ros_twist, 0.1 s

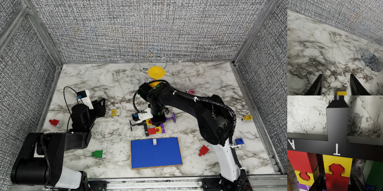R 306 -22 33, -2 -1 -100, 98 17 -2, 43. L 383 258 105, 92 -21 -32, -5 -90 43, 43. Camera -92 49 844, 57 -1 -82, -2 -100 0

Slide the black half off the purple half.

right_twist: {linear: {x: 0.000, y: 0.000, z: 0.000}, angular: {x: 0.00, y: 0.00, z: 0.00}}
right_gripper: {position: 0.043}
left_twist: {linear: {x: 0.000, y: 0.000, z: 0.000}, angular: {x: 0.00, y: 0.00, z: 0.00}}
left_gripper: {position: 0.042}
